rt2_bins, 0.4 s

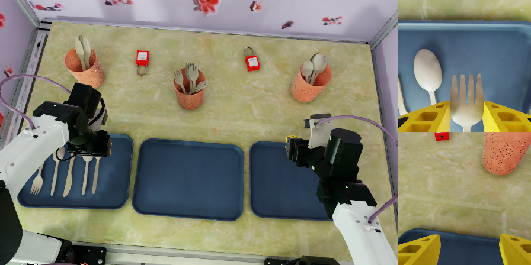R 338 -289 116, 73 11 -68, 16 -99 0, 52. L 283 261 63, 2 -1 -100, 4 -100 1, 26. Camera 57 -23 879, 34 1 -94, 7 -100 1

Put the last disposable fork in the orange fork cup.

0 128 128 128 128 128 128 112 156 109 153 127 93 138 255
